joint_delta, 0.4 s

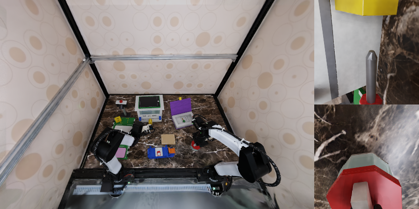R joints 21 78 47 -60 0 93, 191 -232 67, 0 0 -100, -95 -32 0, 16. L joints -25 96 26 33 -23 71, 364 205 41, 83 4 -55, -55 -7 -83, 16. Camera -130 60 887, 64 -1 -76, -1 -100 0

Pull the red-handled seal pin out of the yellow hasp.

R500500500501500500499 L479428590135546296495
